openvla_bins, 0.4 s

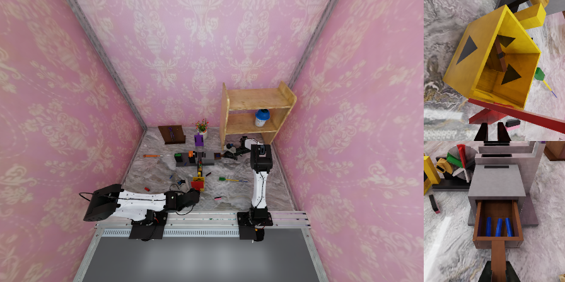R 96 113 987, -89 31 32, -5 -78 62, 12. L -88 325 806, 41 5 91, 67 -69 -27, 11. Camera 898, 0 -62 -79

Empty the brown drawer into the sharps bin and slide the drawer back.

160 125 117 124 135 129 1 128 128 128 128 128 128 28
